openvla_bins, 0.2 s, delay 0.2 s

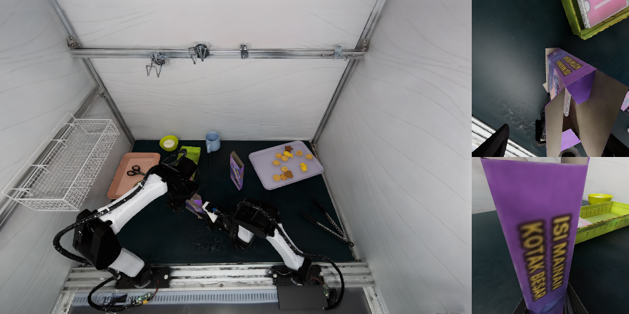R -159 255 924, -85 -33 42, 53 -65 54, 26. L -206 186 836, 5 52 85, 53 -73 42, 88. Camera 927, 1 -63 -78

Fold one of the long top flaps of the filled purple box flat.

128 128 128 128 128 128 57 128 132 132 129 129 129 241
